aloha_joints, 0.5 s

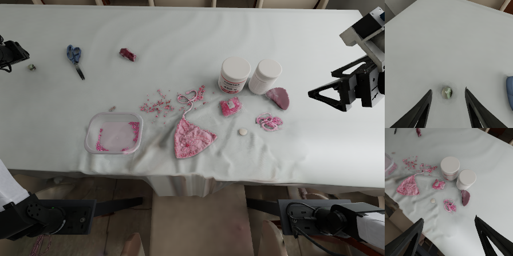R joints 4 73 77 -61 -20 -26, 305 -321 260, 49 38 -78, 60 -80 -1, 88. L joints 27 151 133 -27 -1 -2, 603 710 67, 63 35 -69, 48 -88 0, 57. Camera 80 -21 554, 37 1 -93, 0 -100 -1
[0.469, 2.636, 2.326, -0.466, -0.017, -0.026, 0.62, 0.071, 1.271, 1.344, -1.063, -0.343, -0.454, 0.96]

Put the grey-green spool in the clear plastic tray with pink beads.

[0.479, 2.666, 2.354, -0.460, 0.007, -0.006, 0.63, 0.071, 1.271, 1.344, -1.063, -0.343, -0.454, 0.96]
